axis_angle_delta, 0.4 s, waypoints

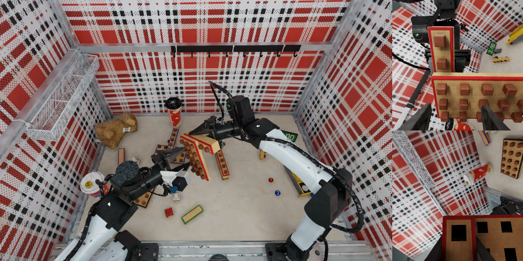R 304 66 348, -3 95 -31, -40 -30 -87, 31. L 220 97 352, 61 -79 -3, -40 -28 -87, 59. Camera -122 57 899, 64 0 -77, -1 -100 -1

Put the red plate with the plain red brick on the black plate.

right position: -0.1 -0.1 0.3; rotation: 0.49 -0.87 0.07 0.6; gripper: 1.7
left position: 0.7 -0.8 0.5; rotation: -0.98 -0.13 -0.14 1.0; gripper: 5.9
